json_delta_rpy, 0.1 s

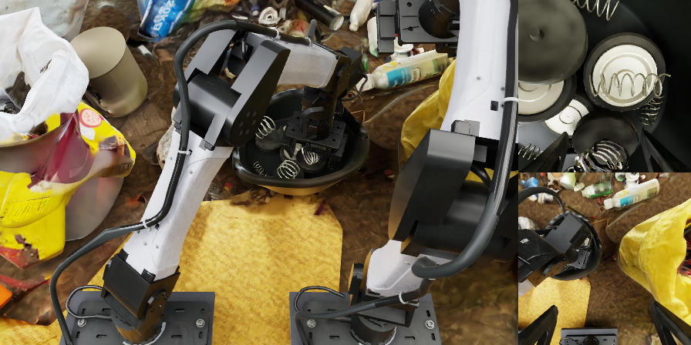R 272 -218 362, 47 -1 -88, 1 -100 1, 92. L 351 -109 41, 7 -2 -100, -32 -95 0, 72. Camera -250 -2 754, 62 0 -79, 0 -100 1

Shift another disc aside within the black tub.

{"left": {"position": {"x": 0.0, "y": -0.6, "z": 0.4}, "rotation": {"roll": 0.1, "pitch": -0.1, "yaw": -0.4}, "grip": 0.77}}
